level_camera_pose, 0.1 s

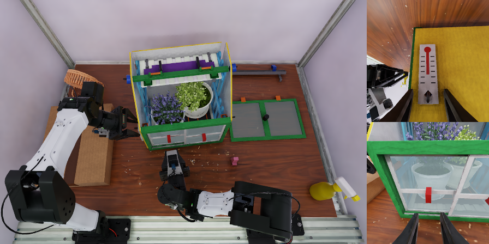R -48 769 236, -18 15 97, 98 0 18, 34. L -173 714 312, 68 73 8, -10 -3 99, 49. Camera 875, -1 91 42, 100 1 0
R488692309482515597598500518034 L457679328568573508490497599049

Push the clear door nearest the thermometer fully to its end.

L457679328568573508491498600050
